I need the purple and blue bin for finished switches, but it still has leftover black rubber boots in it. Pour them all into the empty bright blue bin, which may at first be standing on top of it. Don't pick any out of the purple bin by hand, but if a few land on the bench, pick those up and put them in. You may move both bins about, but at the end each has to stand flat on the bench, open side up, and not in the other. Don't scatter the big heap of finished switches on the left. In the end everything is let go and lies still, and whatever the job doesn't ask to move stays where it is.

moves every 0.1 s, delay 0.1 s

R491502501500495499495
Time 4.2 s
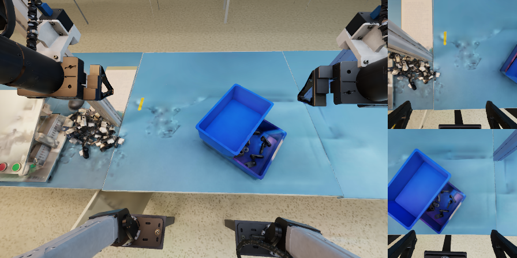C561 R566566305499590544600502498093 L441564311502588548600500495094

R482503501500490499495
R460508500499480497485
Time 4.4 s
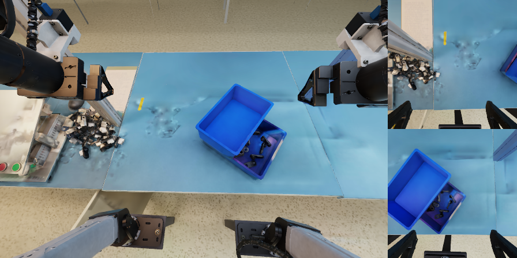C561 R565567306499590544600502500089 L441564311502588548600500495094

R442510498500471496487
R430513493500464495479
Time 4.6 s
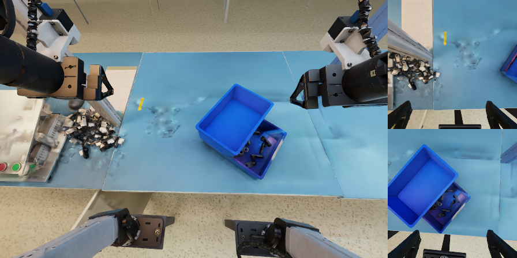C561 R558568306495590542600501510080 L441564311502588548600500495094

R429513489502462495486
R430519486503462495479
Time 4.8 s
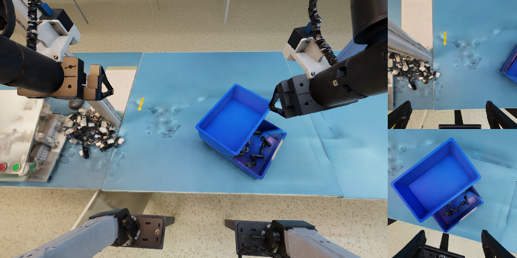C561 R546571305488591539595499530067 L441564311502588548600500495094

R431525484503463496485
R438537486504467496485
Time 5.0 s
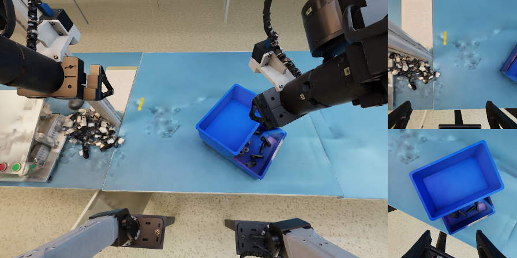C561 R534576302482592536587497550053 L441564311502588548600500495094

R444545491505470497493
R459549498505479499500
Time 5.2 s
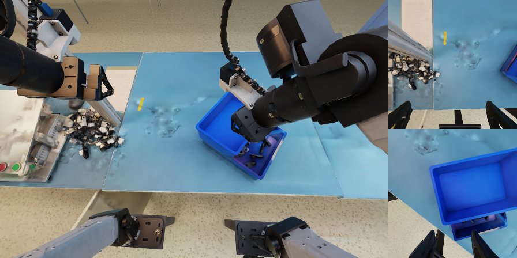C561 R523583298478593530575496566044 L441564311502588548600500495094

R469547505506485501500
R481533510507492502500
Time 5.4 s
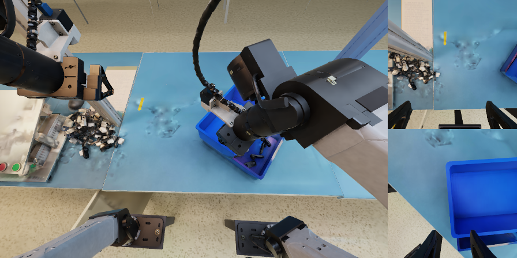C561 R517596296477594526566496575043 L441564311502588548600500495094

R486522511507495503500
R490507510507497503500
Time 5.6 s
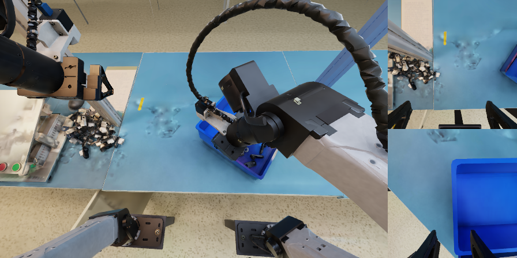C561 R516600297476593527565495576043 L441564311502588548600500495094

R493501507505497502500
R494498504503498501500
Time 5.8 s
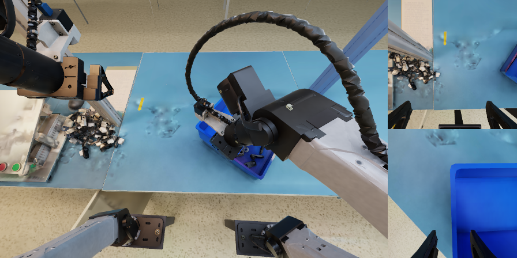C561 R515602298475592529565494576043 L441564311502588548600500495094

R496498501502498501500
R497499499
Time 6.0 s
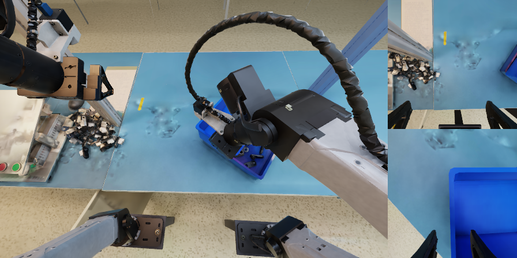C561 R514602299474592531564493576043 L441564311502588548600500495094

R497499498
R498500498
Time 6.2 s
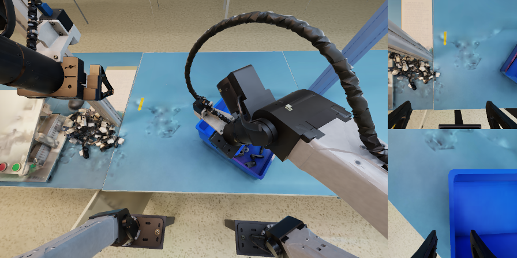C561 R514602299474591531564493576043 L441564311502588548600500495094

R499500498
hold
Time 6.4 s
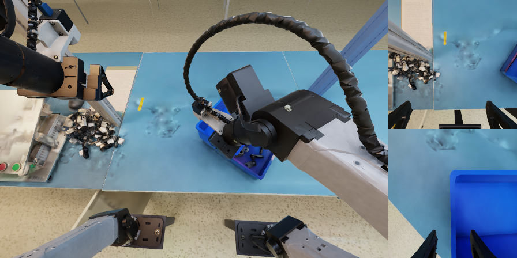C561 R514602299473591531564492577043 L441564311502588548600500495094

hold
hold
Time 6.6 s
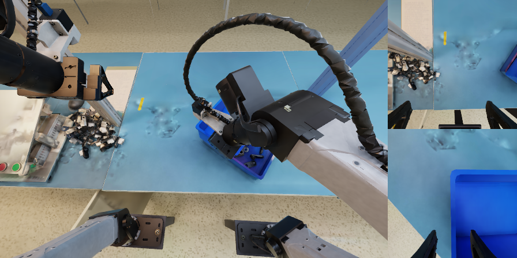C561 R514602299473591531563492577043 L441564311502588548600500495094

hold
hold
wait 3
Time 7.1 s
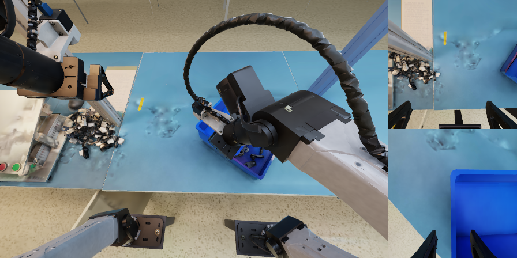C561 R514602299473591531563492577043 L441564311502588548600500495094

hold
R499509501
R498517503499499500500
R498525505499499500489
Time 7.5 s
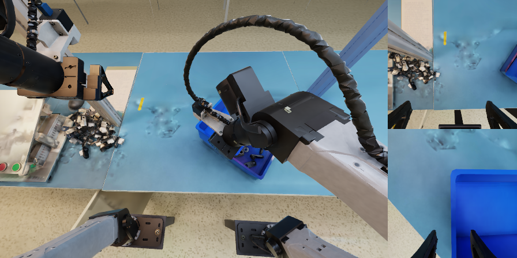C561 R514603299473591531563492577043 L441564311502588548600500495094

R497527507500499501489
R496526509500500501487
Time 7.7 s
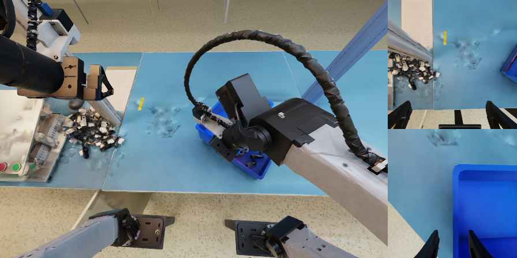C561 R514607298473592530562493578035 L441564311502588548600500495094

R497521509500500501492
R497514510501501501490
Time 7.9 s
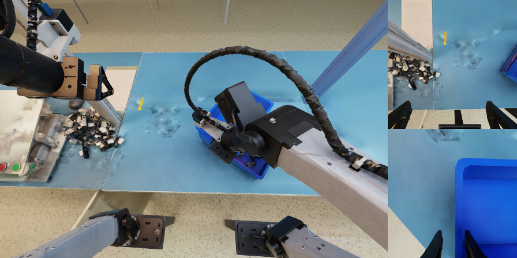C561 R514611298473592529562493578027 L441564311502588548600500495094

R498510509501501501493
R499508506500501501489
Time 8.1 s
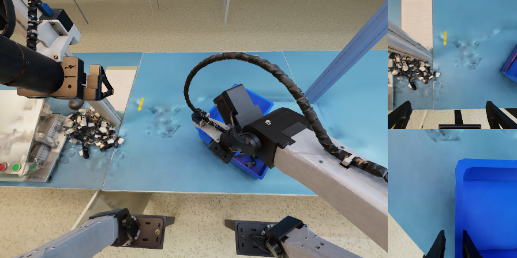C561 R513613299473591530562493578020 L441564311502588548600500495094

R500506505500501500492
R500505504
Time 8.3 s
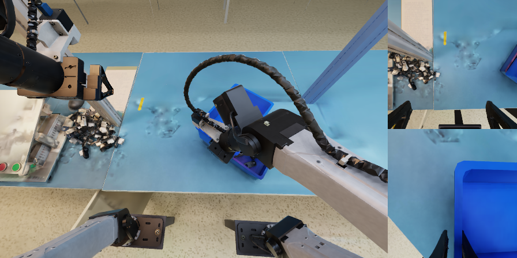C561 R513613300472591531562493578014 L441564311502588548600500495094

R500505503
R501505503
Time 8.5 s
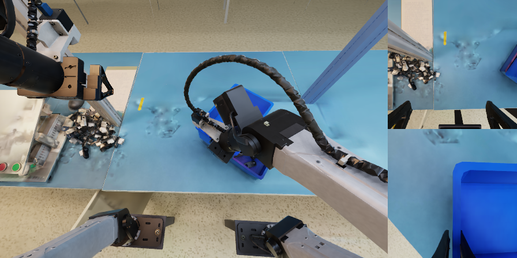C561 R513613300472591531562492578013 L441564311502588548600500495094

R501505502
R501504502498501500488
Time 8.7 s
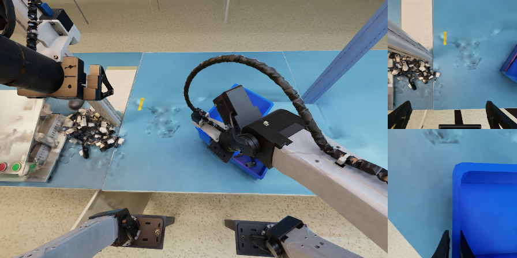C561 R512614300472591531562493578013 L441564311502588548600500495094

R501502501499501500488
R500502500499500500494
